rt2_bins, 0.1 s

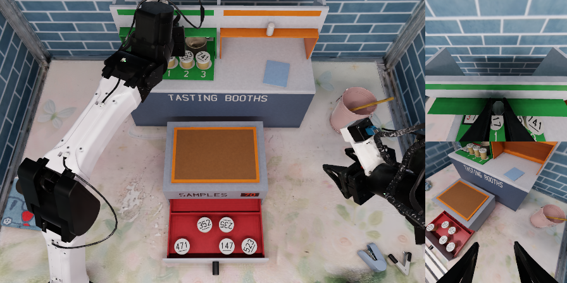R 266 -250 261, 63 44 -64, 57 -82 0, 58. L 585 114 304, 91 -1 -41, -1 -100 0, 18. Camera 2 -4 867, 45 1 -89, 1 -100 -1

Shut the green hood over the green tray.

0 128 128 128 128 128 128 98 128 128 128 128 128 128 224
